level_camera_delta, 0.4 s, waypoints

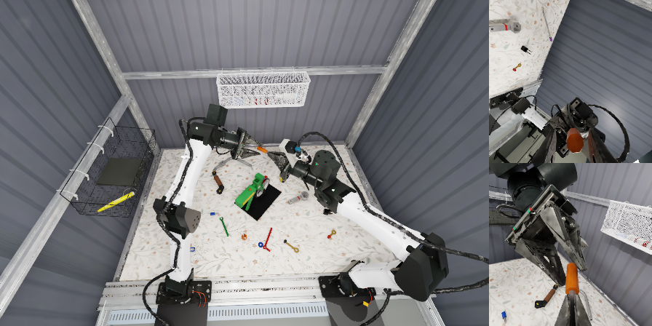R 86 529 474, -80 0 60, 58 -20 79, 5. L 45 526 498, 92 39 4, 33 -82 47, 32. Camera 898, -1 77 64, 100 1 0

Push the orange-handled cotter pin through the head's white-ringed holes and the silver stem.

R500500500500500500495 L511500498502500500499
